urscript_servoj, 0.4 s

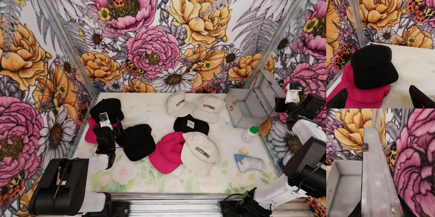R joints -36 97 71 7 -20 -18, 453 -563 261, 92 -25 -31, -20 -96 19, 41. L joints -1 84 21 50 -18 -3, 386 350 147, 93 29 -22, 30 -95 -2, 93. Camera -61 58 795, 64 -1 -76, -1 -100 0
servoj([-0.6315, 1.6943, 1.2363, 0.1200, -0.3418, -0.3191]) # right
rq_move(143) # right
servoj([-0.0089, 1.4742, 0.3688, 0.8697, -0.3138, -0.0549]) # left
rq_move(0) # left

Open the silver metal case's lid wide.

servoj([-0.6386, 1.6914, 1.2442, 0.0887, -0.3564, -0.2979]) # right
rq_move(152) # right
